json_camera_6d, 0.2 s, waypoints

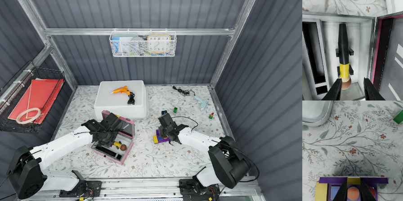R 86 180 891, -12 10 99, 98 -17 13, 18. L -222 216 821, 0 37 93, 38 -86 34, 34. Camera 867, -1 -64 -77
{"right": {"position": [0.086, 0.180, 0.891], "rotation": [-0.177, -0.981, 0.079, 0.977, -0.166, 0.131], "gripper": 0.018}, "left": {"position": [-0.222, 0.216, 0.821], "rotation": [-0.923, -0.358, 0.138, 0.384, -0.859, 0.339], "gripper": 0.034}}

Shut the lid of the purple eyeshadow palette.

{"right": {"position": [0.089, 0.194, 0.878], "rotation": [-0.129, -0.971, -0.199, 0.981, -0.154, 0.115], "gripper": 0.016}, "left": {"position": [-0.222, 0.216, 0.821], "rotation": [-0.926, -0.351, 0.142, 0.379, -0.857, 0.350], "gripper": 0.033}}
